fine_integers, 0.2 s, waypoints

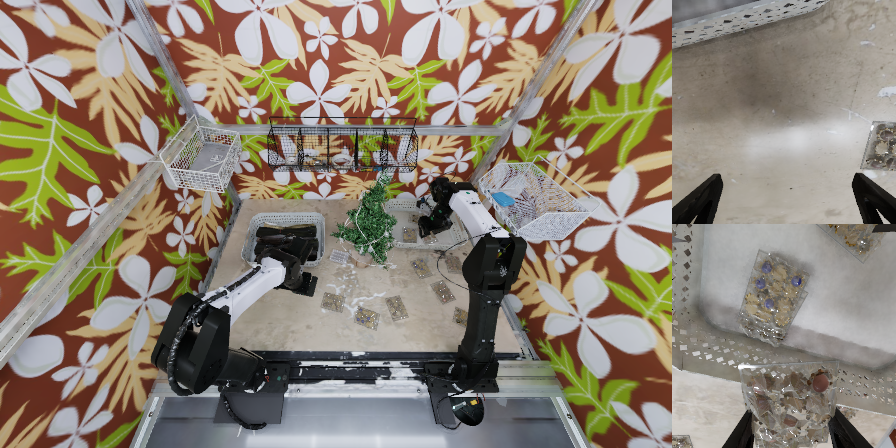R 458 -300 117, 7 0 -100, 29 -96 3, 52. L 259 199 69, 16 -1 -99, -20 -98 -2, 90. Camera -47 67 800, 63 0 -78, 0 -100 0
45763,-29989,11710,30900,4610,1136,5206,25933,19872,6864,-31088,3153,-2496,9005

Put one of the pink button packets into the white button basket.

48730,-31660,9664,31090,3005,1538,3530,26178,23451,8045,-31169,3979,-1529,9046
